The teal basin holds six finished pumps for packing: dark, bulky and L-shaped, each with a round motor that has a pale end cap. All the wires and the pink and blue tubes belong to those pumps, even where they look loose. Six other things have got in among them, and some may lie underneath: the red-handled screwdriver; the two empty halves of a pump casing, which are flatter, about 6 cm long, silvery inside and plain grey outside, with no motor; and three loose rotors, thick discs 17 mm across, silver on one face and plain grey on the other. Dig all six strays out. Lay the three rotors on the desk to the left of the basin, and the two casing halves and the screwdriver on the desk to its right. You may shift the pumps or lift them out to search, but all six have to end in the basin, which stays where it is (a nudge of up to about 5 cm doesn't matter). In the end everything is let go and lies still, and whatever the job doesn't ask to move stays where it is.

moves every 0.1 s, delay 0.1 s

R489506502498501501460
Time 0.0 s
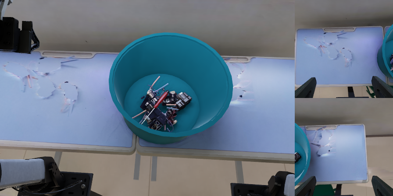C563 R599607331505588548599499490093 L421606345504587548600501491092

R477513504496502502460
R463521506493505504460
R459524507492509505474
R454528509490513506486
R450532510489516506500
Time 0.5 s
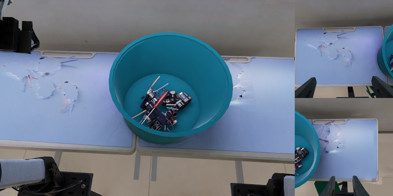C563 R582615332499592539600504492029 L421606345504587548600501491092

R447534510487517507500
R446534510487519507500
R446533511486520506500
R444532511486520506500
R442530512487519506500
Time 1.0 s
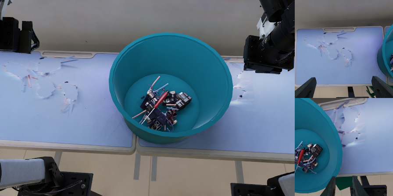C563 R561629335497598519598508479029 L421606345504587548600501491092

R440525512488519507500
R437524512488518507500
R436525512487518507500
R435527510486517506500
R435527508486516506500
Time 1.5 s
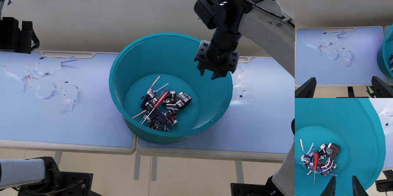C563 R536644341493600500592506461029 L421606345504587548600501491092

R438527507487515506500
R441527506488514506500
R452527502490512504500
R461527499491510503500
R474524496494507502500
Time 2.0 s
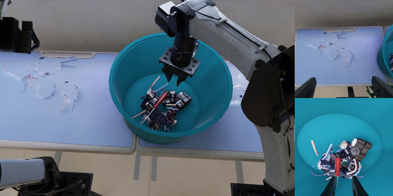C563 R515658344488598484586502448029 L421606345504587548600501491092

R483521497497505502500
R489513497499504501500
R495508494498503500500
R495504496
R496503496
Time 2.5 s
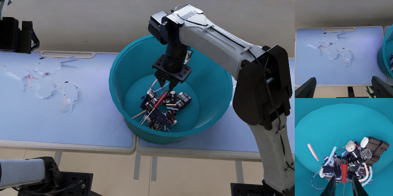C563 R511664343486597482583501444029 L421606345504587548600501491092

R496501497
R496501497
R496500498
R497500498
hold
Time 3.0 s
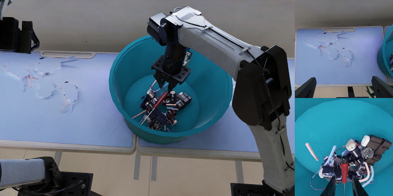C563 R510664342486597481582501443029 L421606345504587548600501491092

hold
hold
hold
R500506497
R500510495
R500508494
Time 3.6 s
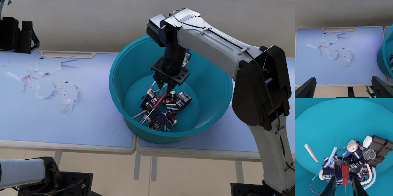C563 R509667342486597481582501443029 L421606345504587548600501491092

R499503495
R498500498
R499500498
R498497499
R498497500
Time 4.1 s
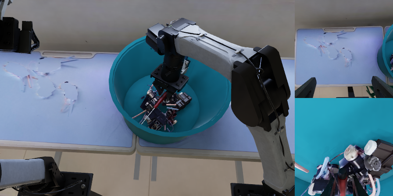C563 R509672340487597480582499443029 L421606345504587548600501491092

R497498500
R497499500
R498499499
R499499499
R499499499
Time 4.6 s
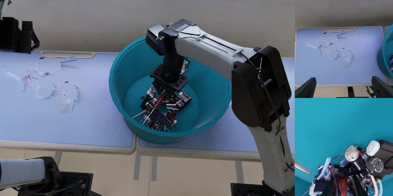C563 R509673340486597481582500443029 L421606345504587548600501491092

R499499499
R499499498
hold
hold
hold
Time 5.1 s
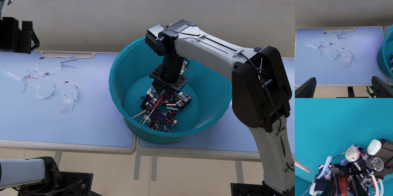C563 R508673340486597481582501443029 L421606345504587548600501491092

hold
hold
hold
R501499501500500500472
R501499500500500500472
R500499501500500500487
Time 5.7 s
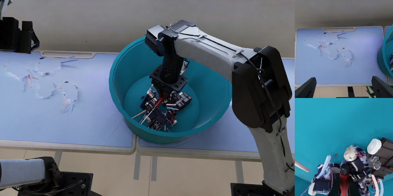C563 R508673340486597481582501443014 L421606345504587548600501491092

R500499501500500500487
R500499501500499500487
R499493502
R499487502
R499479503
R497472505
R497465506503500502490
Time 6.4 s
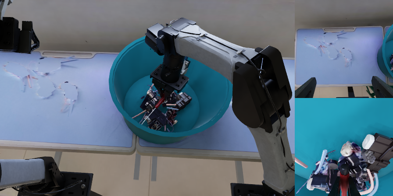C563 R509670339487597479582499443014 L421606345504587548600501491092

R499460506504500501490
R508456506507499500490
R516453506511499499490
R532456505513499496490
R545457506515499494490
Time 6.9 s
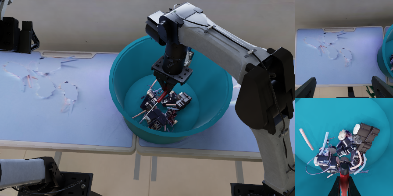C563 R511657338489598481582499443014 L421606345504587548600501491092

R552466503513499492490
R557476504511500490490
R553483504509500490490
R548485504508499491490
R533488504506499494490
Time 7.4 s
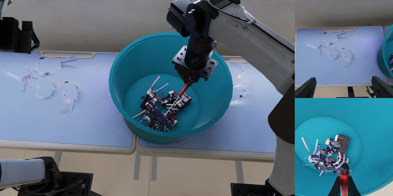C563 R527646337495600495582501443014 L421606345504587548600501491092

R522492505505498496490
R514495504503498497490
R511497504502499497490
R510496505502500498490
R510496505
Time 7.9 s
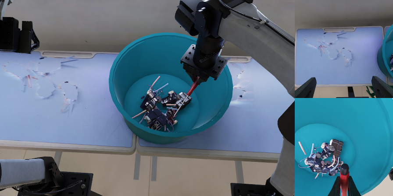C563 R532644337499600498583500444014 L421606345504587548600501491092

R508496504
R505496502
R502496500
R501498500
hold
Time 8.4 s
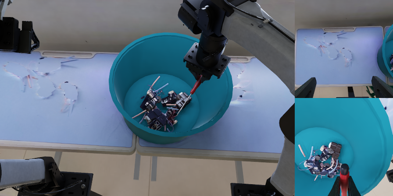C563 R534644338500600499583499444014 L421606345504587548600501491092

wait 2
R513499502500498500490
R526499504500495500490
R541499505500492500490
R547500506500489500490
R554502507500485500490 L512506499499503502460
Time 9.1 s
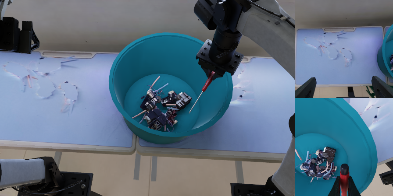C563 R544642339500600499584500446014 L421606345504587548600501491092

R559503508500481500490 L524511499497506503460
R563503510500478500490 L537518497496510506472
R563502511501476500490 L542520497496512508489
R563503511501474500490 L548524495495514510495
R563503510501473500490 L551525495494516512500
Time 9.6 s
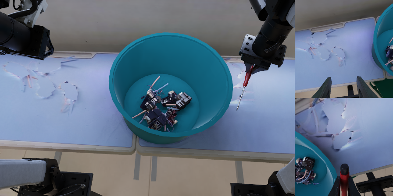C563 R572641343500600499591500460014 L436613344507591542597504474043

R562509511501473500490 L554529497493518512500
R561515514501473500490 L554532499492519513500
R552534515500474500490 L554532499492520512500
R543552514499475500490 L555531499493521511500
R526568507496478501490 L557529500493523510500
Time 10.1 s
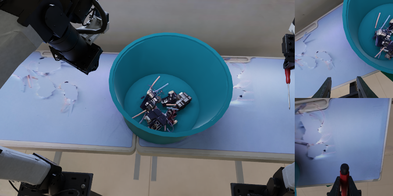C563 R599644347501600506599500483014 L461626341505596527582511444043

R513576500493480501490 L559526502494524508500
R505572498493486502490 L560524503495526506500
R502567496494491502490 L560524503495527504500
R501556496495496503490 L562526502494528502500
R500549495495498503490 L563529501494528501500
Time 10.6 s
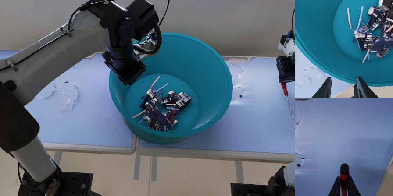C563 R606668349502600505600498501014 L485642340499599512559511420043

R499541496495499503490 L561531499493527499500
R498536496495499503490 L559532498493526498500
R497528496496499503490 L547530499494522497500
R497522496496499503490 L538530499495519497500
R496518496496500502490 L524525500497513497500
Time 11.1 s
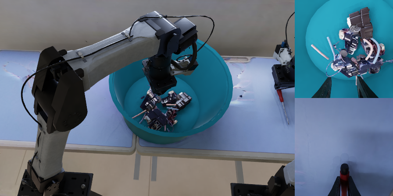C563 R607676349502600504600498503014 L505658339498600502532503405043

R496517497496500502490 L516521501499509496500
R496517497496500502516 L509511500500506497500
R496517497497500503516 L503507495498504499500
R496514497497500502513 L502504495498503500500
R496508498 L502503496498503500500
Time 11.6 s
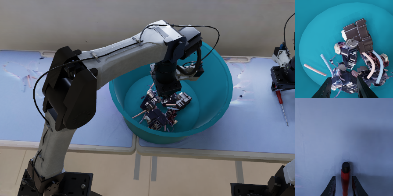C563 R607679348501600502600499503028 L510664340500600502526502403043

R498503500 L502503496498503500500
R498501501 L502503496498503500500
R498492501 L502503496
R498484501 L502503497
R498472501501500501500 L501502498
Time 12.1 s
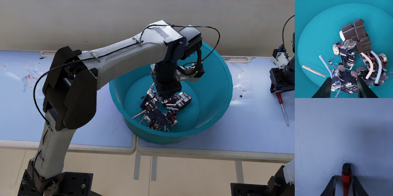C563 R606681347501600500600499503029 L510664340501600501524501403043

R498459505504500501500
R493446507509499503500
R487435505513499506500 L501498501
R477430500516498509500 L501498501
R469431496517498511500 L501498501
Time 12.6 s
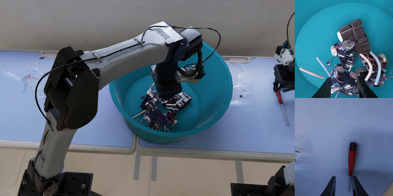C563 R603669343496600498600505503029 L510665339501600500523500403043

R461438490517497513500 L501498501
R456444484515497514500 L501498501
R453453480512497514500 L501498501
R454459480510497514500 L501498501
R460465482508499512500 L501498501
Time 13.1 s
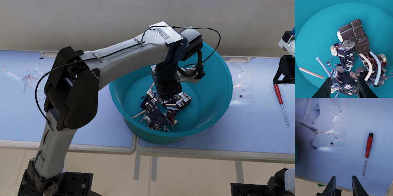C563 R591648338482597515598517508029 L510665339501600500523500403043

R464468483507499510500 L501498501
R474477488505500507500 L501499501
R483485492503501505500
R490491494501501504500
R492493494501501503500
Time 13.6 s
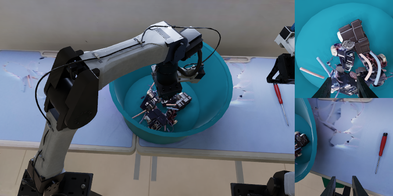C563 R582641334474594521597524510029 L510665339501600500523500403043

R492493495
R493493495
R494492496
R496494497
R498497499
